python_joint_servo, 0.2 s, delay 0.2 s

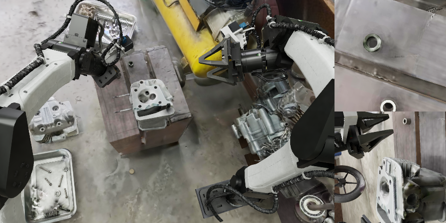R joints -22 100 75 -71 -61 -15, 330 -247 497, 28 83 -49, -4 -49 -87, 93. L joints -27 125 93 -31 19 38, 436 -12 373, 23 -49 -84, -93 -37 -4, 33. Camera 63 11 1022, 30 -21 -93, -26 -96 13
right.servo_j([-0.391, 1.754, 1.303, -1.241, -1.062, -0.253])
right.gripper.move(0.093)
left.servo_j([-0.475, 2.182, 1.620, -0.538, 0.333, 0.661])
left.gripper.move(0.033)

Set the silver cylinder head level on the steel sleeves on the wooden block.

right.servo_j([-0.268, 2.190, 1.418, -1.388, -1.316, -0.509])
right.gripper.move(0.088)
left.servo_j([-0.360, 1.707, 1.139, -0.307, 0.516, 0.610])
